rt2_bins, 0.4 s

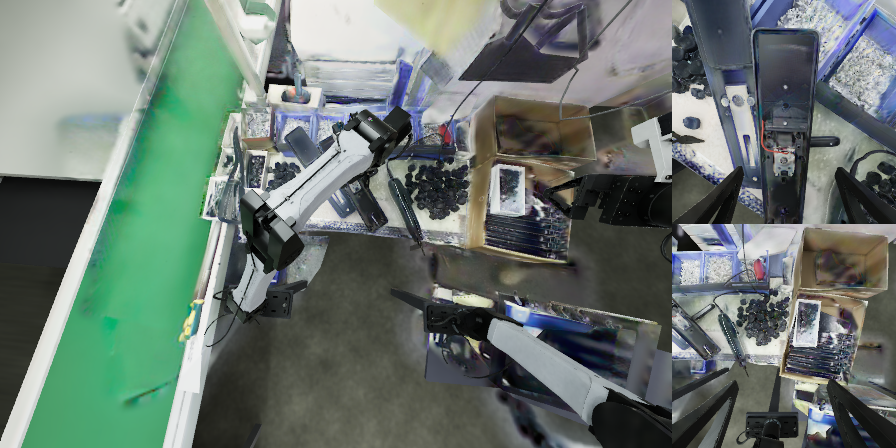R 281 -352 321, 49 1 -87, 1 -100 0, 95. L 418 45 123, 33 19 -92, 59 -81 4, 95. Camera 122 55 642, 23 5 -97, 8 -100 -3

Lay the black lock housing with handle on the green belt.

0 128 128 128 128 128 128 0 128 128 128 129 128 128 0
